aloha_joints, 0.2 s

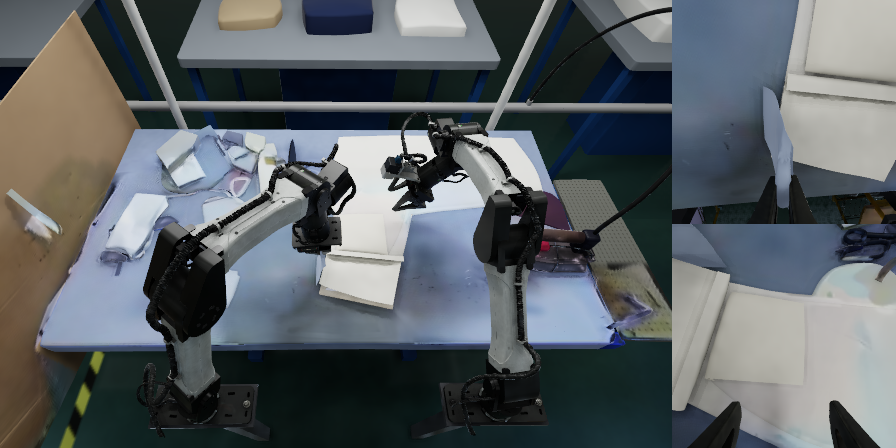R joints 8 140 130 -78 -42 -85, 463 -125 110, -5 67 -74, 100 7 -1, 61. L joints -38 109 93 -68 2 -39, 302 60 121, 6 -10 -99, 2 -99 10, 8. Camera -105 40 825, 56 -2 -83, -1 -100 1
[-0.659, 1.902, 1.631, -1.186, 0.035, -0.680, 0.09, 0.132, 2.442, 2.276, -1.360, -0.728, -1.492, 0.65]

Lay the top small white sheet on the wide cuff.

[-0.746, 1.817, 1.602, -1.076, 0.017, -0.753, 0.00, 0.132, 2.442, 2.276, -1.360, -0.728, -1.492, 0.66]
